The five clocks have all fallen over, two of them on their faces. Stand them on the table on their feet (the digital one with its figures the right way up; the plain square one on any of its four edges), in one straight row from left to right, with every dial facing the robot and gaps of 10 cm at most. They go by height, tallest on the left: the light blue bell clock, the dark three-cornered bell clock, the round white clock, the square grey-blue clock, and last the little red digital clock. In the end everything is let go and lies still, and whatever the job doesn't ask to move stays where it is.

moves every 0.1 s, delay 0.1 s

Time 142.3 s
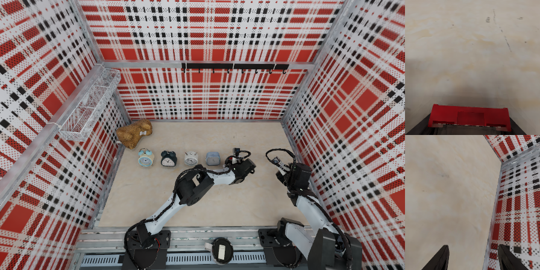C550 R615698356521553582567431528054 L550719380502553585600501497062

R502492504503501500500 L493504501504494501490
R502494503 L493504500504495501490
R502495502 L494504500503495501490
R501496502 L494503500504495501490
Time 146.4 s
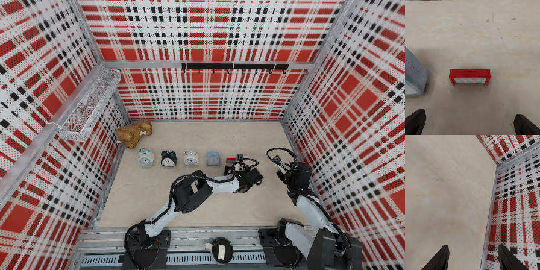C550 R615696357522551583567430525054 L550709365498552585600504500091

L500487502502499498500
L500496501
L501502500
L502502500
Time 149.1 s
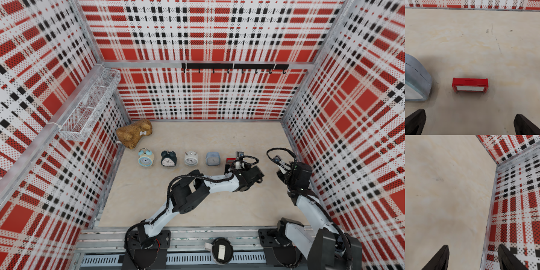C550 R615696357522551583567430525054 L550705365498550587600502501091

done
